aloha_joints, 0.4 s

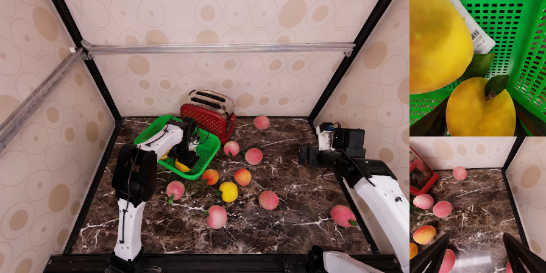R joints 1 66 59 -38 1 0, 335 -337 225, 68 -7 -73, -10 -100 1, 90. L joints -21 125 101 -65 0 10, 397 156 62, 2 0 -100, -52 -86 -1, 82. Camera -54 62 800, 64 0 -77, 0 -100 0
[-0.375, 2.182, 1.759, -1.138, -0.009, 0.182, 0.90, 0.018, 1.158, 1.030, -0.670, 0.019, -0.002, 1.00]

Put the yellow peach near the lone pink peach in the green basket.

[-0.377, 2.179, 1.766, -1.131, 0.003, 0.180, 1.00, 0.018, 1.158, 1.030, -0.670, 0.019, -0.002, 1.00]
